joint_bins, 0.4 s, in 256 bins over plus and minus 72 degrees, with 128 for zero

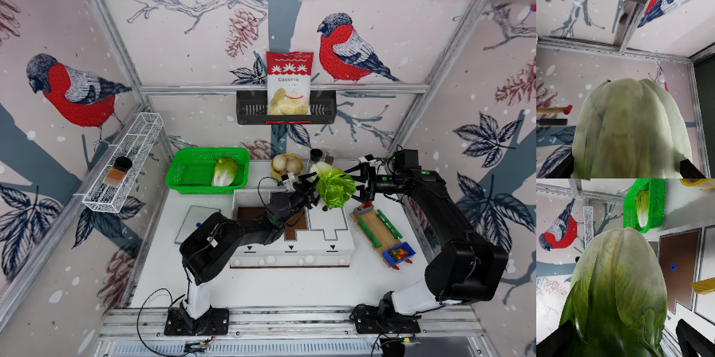R joints -6 89 81 -51 -71 27, 347 -179 306, 25 93 -28, 1 -29 -96, 92. L joints -46 110 61 64 6 -101, 372 -103 289, 60 -76 24, -2 29 96, 72. Camera -113 78 878, 65 -1 -76, -1 -100 0

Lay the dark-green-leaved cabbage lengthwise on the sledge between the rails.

128 128 128 128 128 128 254 128 128 128 128 128 128 86
